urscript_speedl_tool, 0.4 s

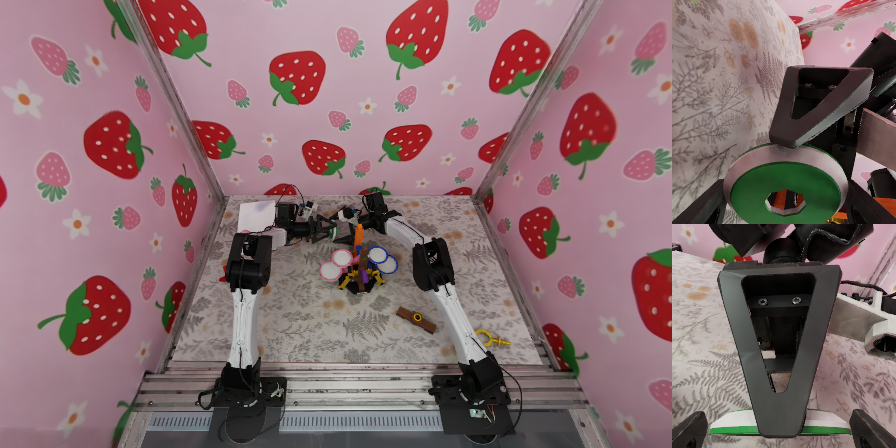R -11 810 632, -96 26 -10, -15 -20 97, 95. L -28 811 634, 95 24 19, 28 -93 -22, 79. Camera 886, -1 78 63, 100 1 0

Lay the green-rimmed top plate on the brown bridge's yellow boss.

speedl(in_tool([-0.002, 0.000, 0.000, 0.00, 0.00, 0.00]), a=5) # right
rq_move(0) # right
speedl(in_tool([0.001, 0.001, 0.000, 0.00, 0.00, 0.00]), a=5) # left
rq_move(54) # left
